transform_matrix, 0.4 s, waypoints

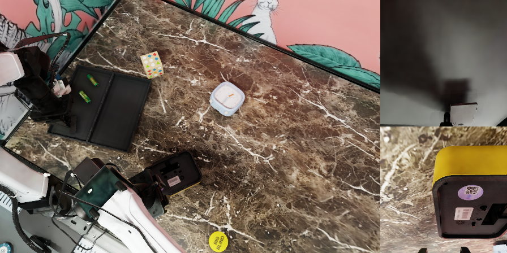R 154 71 95, 33 -27 -90, 61 79 -1, 26. L 193 432 29, -16 -22 -96, 55 -83 10, 0. Camera 134 -11 753, 29 15 -94, 47 -88 0
right matrix: -0.716 0.613 0.335 0.154 0.551 0.790 -0.269 0.071 -0.429 -0.008 -0.903 0.095; gripper: 0.026
left matrix: 0.821 0.550 -0.156 0.193 0.513 -0.829 -0.225 0.432 -0.253 0.105 -0.962 0.029; gripper: 0.000

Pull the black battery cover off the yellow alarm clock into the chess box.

right matrix: -0.705 0.631 0.323 0.157 0.573 0.776 -0.264 0.065 -0.418 -0.001 -0.909 0.102
left matrix: 0.820 0.551 -0.157 0.192 0.513 -0.828 -0.224 0.432 -0.253 0.104 -0.962 0.029; gripper: 0.016
